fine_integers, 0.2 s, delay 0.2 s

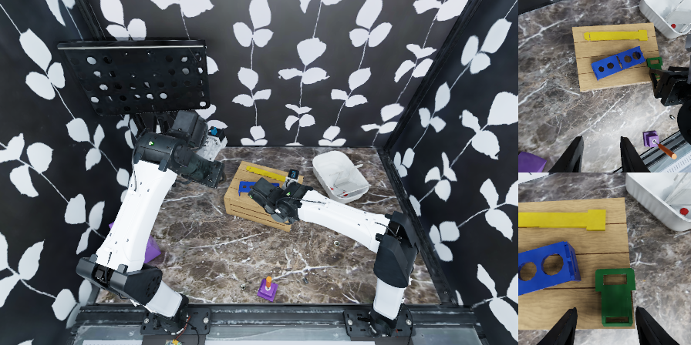R 321 -31 164, 62 -18 -77, -32 -95 -4, 57. L 302 179 328, 39 -32 -87, -42 -90 14, 34. Camera -120 63 871, 63 0 -78, 1 -100 1
32148,-3067,16435,28438,-4929,10397,5693,30164,17902,32793,27656,-5668,6728,3384

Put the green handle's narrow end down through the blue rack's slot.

31798,-3813,16135,28230,-4233,9961,5786,30171,17908,32787,27661,-5669,6715,3374
